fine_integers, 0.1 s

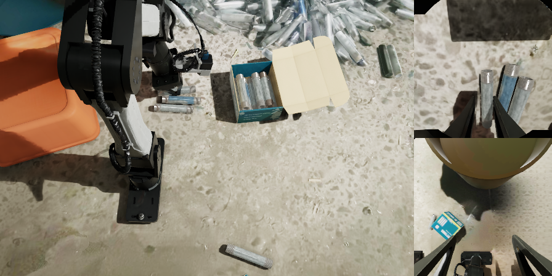R 277 -273 307, 44 0 -90, 1 -100 0, 94. L 52 479 21, 22 1 -97, 13 -99 1, 30. Camera 145 1 750, -1 42 -91, 100 3 0
27744,-27321,30733,30604,209,7062,9400,5166,47890,2088,-31147,-2046,-3549,3023

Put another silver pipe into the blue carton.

27740,-27304,30739,30613,213,7069,9400,5163,47990,1679,-31110,-2115,-3532,3118
